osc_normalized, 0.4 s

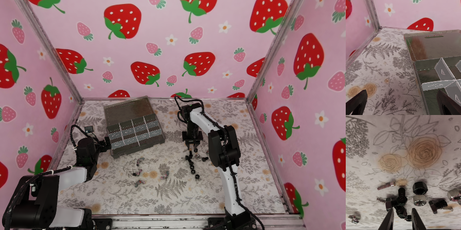R 355 -155 51, -25 -1 -97, 2 -100 1, 26. L 383 332 106, 90 20 -39, 21 -98 -2, 95. Camera -106 -53 892, 63 -1 -78, -1 -100 0

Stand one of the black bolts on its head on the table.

[-0.002, 0.018, -0.029, 0.003, -0.001, 0.010, 0.44, 0.000, 0.000, 0.000, 0.000, 0.000, 0.000, -1.00]
